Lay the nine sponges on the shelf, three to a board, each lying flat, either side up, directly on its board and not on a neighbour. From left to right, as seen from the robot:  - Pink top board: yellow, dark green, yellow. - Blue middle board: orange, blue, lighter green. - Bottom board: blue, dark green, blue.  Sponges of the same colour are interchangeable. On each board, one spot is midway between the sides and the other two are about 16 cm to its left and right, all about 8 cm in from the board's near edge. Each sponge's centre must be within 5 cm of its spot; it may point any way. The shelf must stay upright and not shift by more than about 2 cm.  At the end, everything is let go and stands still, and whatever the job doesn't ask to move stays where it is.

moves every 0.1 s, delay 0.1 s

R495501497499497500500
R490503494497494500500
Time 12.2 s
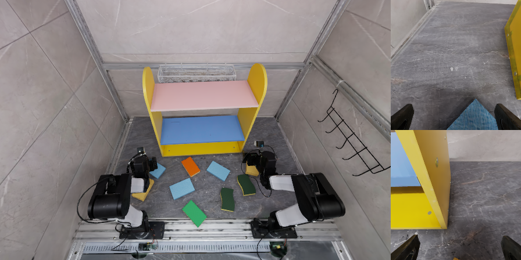C550 R584703379495542591600502505092 L428712369477552583597505524092

R475506486493485498500
R459507478490477498500
R444508471487468496500
R436511466485463495500
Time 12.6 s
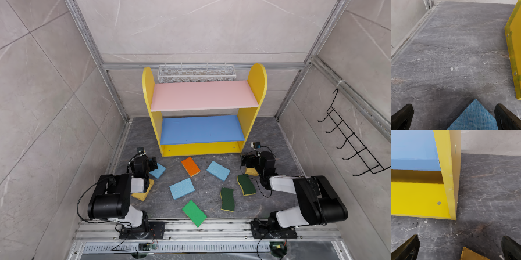C550 R578705375485548586599501517092 L428712369477552583597505523092

R433514464483461493500
R432512463484460492500
R436510463485461491500
R441510463486462490500
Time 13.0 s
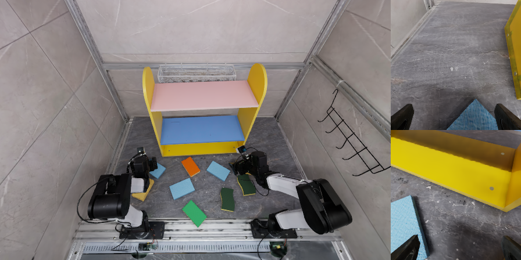C550 R559709365460563567586499551092 L428712369477552583597505523092

R451511467488468491500
R459513469489472491500
R472511475491480493500
R480507482493485496500
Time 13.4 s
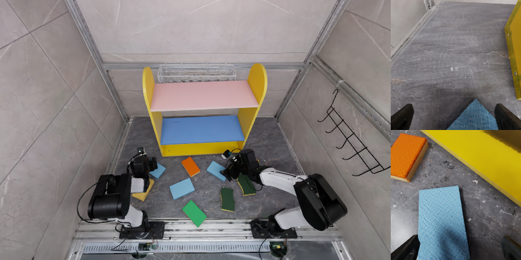C550 R544712356450573546566498575092 L428712369477552583597505523092

R488502489496490498500
R491500493497493500500
R492498495498495501500
R492497497498496502500
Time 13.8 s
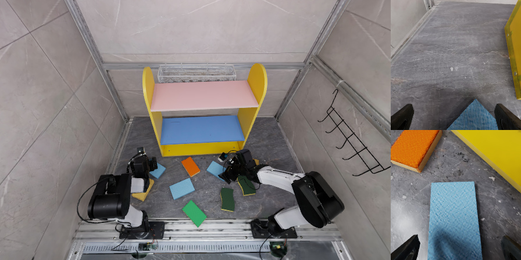C550 R543714354450577540560498580092 L428712369477552583597505523092

R492497497498496502500
R492496498498496502500
R493497498499497502500
R496498498
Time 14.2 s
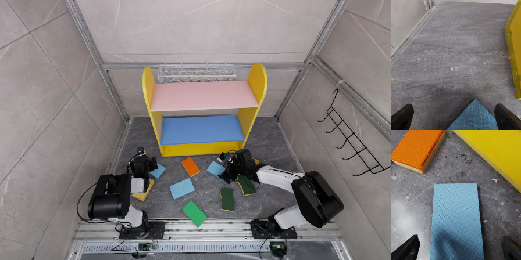C550 R541713353448576538558499581092 L428712369477552583597505523092

R498500498
hold
hold
hold
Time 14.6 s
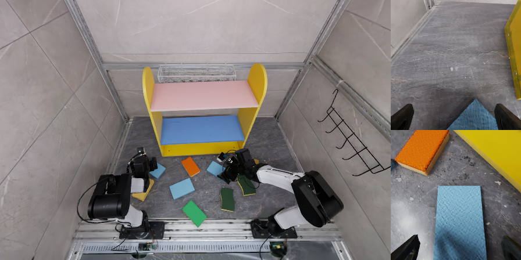C550 R540713353447576537557500582092 L428712369477552583597505523092

hold
R501505500
R501510499
R500519500
R500526500
R500526500
R499521502
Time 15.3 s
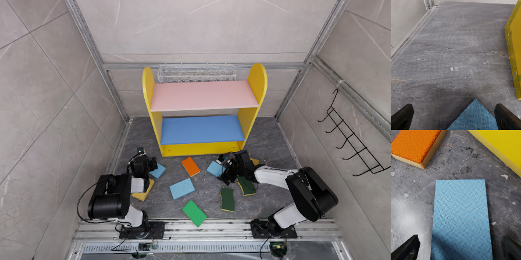C550 R541719352448578535557502582092 L428712369477552583597505523092

R498511505503501502500
R498506505504501502500
R500505501
R501506499
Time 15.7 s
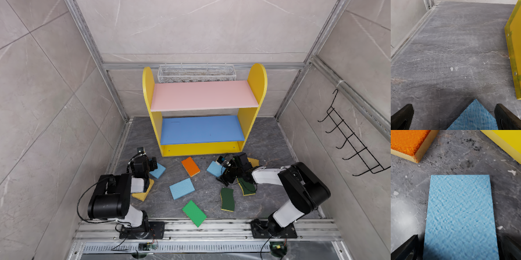C550 R540723353447577536557500582092 L428712369477552583597505523092

R502506498
R502506498
R503506497
R503507496
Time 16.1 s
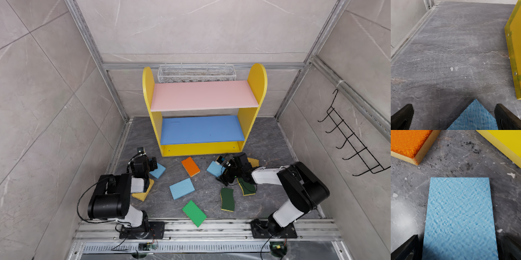C550 R539723354446576537557500583092 L428712369477552583597505523092

R503506496499501499478
R503505496499501499478
R505505497499502499488
R505505498
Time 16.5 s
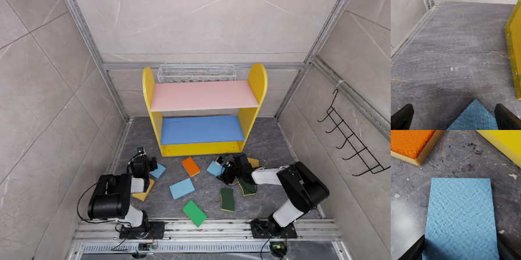C550 R539723354445575537556500583071 L428712369477552583597505523092

R505505498
R505505498498502498500
R505501498498502498500
R505498498498502498500
R506488497498501498500
R506478497498501498500
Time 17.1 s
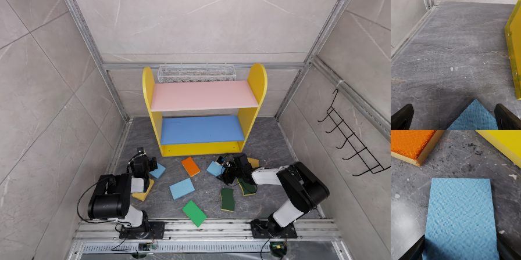C550 R539723353445575537556500583071 L428712369477552583597505523092

R506469497
R505462502
R503465505
R503473504
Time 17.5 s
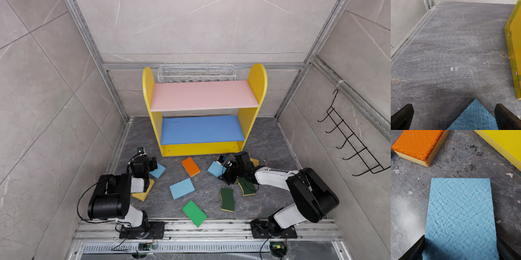C550 R540716351446577535556502583070 L428712369477552583597505523092

R503482503
R502486504
R501485507504501501500
R499483509505501501500
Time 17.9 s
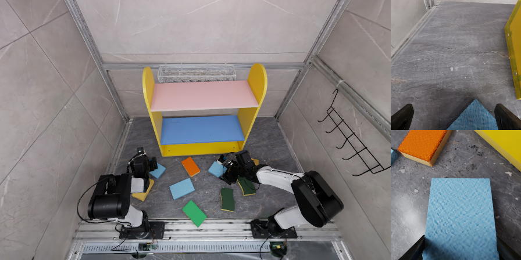C550 R541715349448579533556503583070 L428712369477552583597505523092

R499483510505501501500
R499483510505501501500
R499485509505500501500
R500490506503500501500
